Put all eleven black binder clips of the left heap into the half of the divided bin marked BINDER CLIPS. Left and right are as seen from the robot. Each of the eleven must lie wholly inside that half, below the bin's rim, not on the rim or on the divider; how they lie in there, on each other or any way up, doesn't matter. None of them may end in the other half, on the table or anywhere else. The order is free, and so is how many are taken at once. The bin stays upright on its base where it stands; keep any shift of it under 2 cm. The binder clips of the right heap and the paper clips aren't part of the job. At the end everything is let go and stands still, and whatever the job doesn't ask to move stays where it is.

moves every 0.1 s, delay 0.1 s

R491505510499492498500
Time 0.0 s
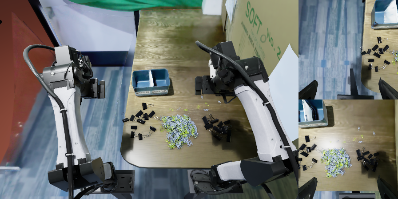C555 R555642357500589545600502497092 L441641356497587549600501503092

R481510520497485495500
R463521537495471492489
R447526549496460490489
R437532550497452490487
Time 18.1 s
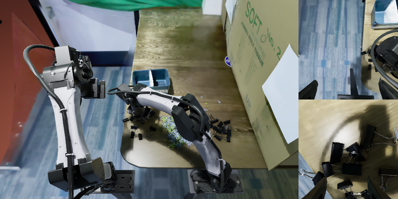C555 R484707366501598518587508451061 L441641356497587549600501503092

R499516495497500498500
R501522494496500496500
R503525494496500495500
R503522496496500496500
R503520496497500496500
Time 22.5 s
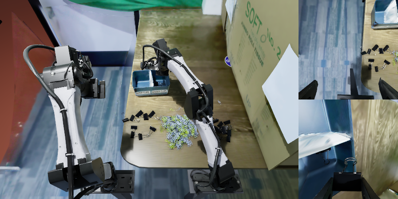C555 R513689431491585552506448585040 L441641356497587549600501503092

R503500501
hold
hold
hold
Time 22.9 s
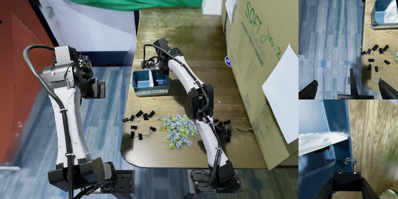C555 R514689431491585552506448585040 L441641356497587549600501503092

hold
R500510500499500499490
R500521500497500498490
R501535499495500497490
R501546499493500496490
R502547497492500496490
R503543496493500496490
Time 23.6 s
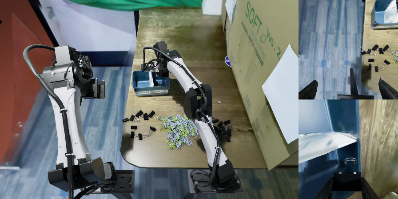C555 R513696431492587549505451587040 L441641356497587549600501503092

R503534496494500497507
R503529496495500497500
R502523497496500498500
R502516498497500499500
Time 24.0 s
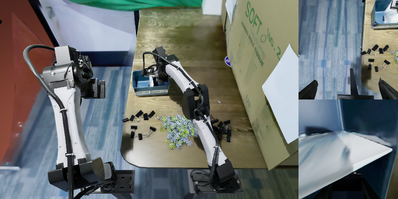C555 R514706430494590544504457590040 L441641356497587549600501503092

R501509499
R501505499
R501504499
R501505499
R501504499
R501505499
R501504499499500499514
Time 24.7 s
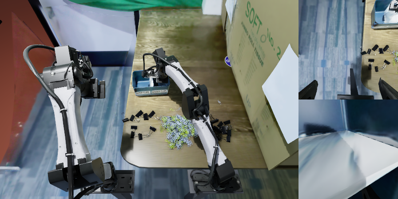C555 R514708430495590542504458591040 L441641356497587549600501503092

R500504499500500499505
R500503499
hold
R500496500
